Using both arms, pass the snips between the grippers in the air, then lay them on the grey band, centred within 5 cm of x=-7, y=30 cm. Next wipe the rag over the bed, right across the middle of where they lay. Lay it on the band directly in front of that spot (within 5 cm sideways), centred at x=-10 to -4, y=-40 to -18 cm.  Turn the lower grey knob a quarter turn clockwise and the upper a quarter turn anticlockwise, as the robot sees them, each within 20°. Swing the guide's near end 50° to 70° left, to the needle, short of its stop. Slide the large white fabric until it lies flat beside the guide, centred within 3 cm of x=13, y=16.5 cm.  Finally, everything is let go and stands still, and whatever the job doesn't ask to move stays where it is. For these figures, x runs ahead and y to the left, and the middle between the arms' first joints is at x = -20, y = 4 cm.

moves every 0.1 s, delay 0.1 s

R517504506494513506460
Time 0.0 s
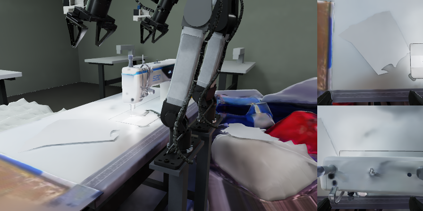C516 R492504500456586526545496589094 L449506420461589523546497589094

R535507512487526511460
R551510516483536515460
R553507514483538518460
R547510513483537520460
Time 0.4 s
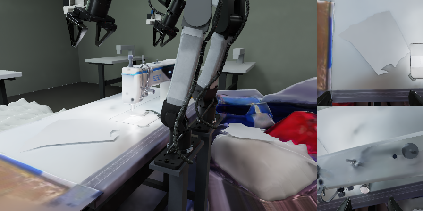C516 R505507506457585530568508573035 L449506420461589523546497589094

R542515514483536521474
R536522516483535521492
R531526518484535522500
R525532520486536524500
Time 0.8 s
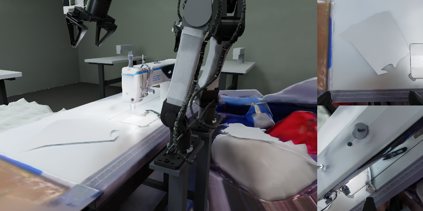C516 R523514511458584535589531533000 L449506420461589523546497589094

R522536523488537525500
R516545522489537526500
R511551522490537526500
R506552532495540529500
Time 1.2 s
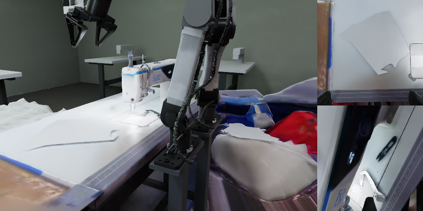C516 R533531515457581539585551489000 L449506420461589523546497589094

R504549544500544530500
R502559533496540526500
R501569518491534522500
R500544512494522516500
